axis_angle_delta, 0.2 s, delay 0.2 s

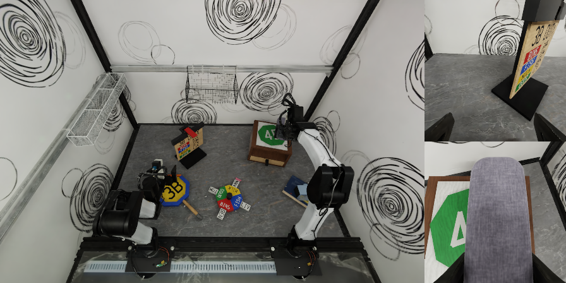R 491 -326 202, 61 -12 -79, -21 -98 -1, 63. L 344 282 109, 98 -11 -17, -10 -99 7, 94. Camera -137 52 894, 64 -1 -77, 0 -100 1

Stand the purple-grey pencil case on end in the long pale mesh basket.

right position: -2.8 10.3 4.1; rotation: 0.76 -0.06 0.65 21.7; gripper: 5.7
left position: 0.6 -2.7 7.3; rotation: -0.97 -0.02 -0.23 29.9
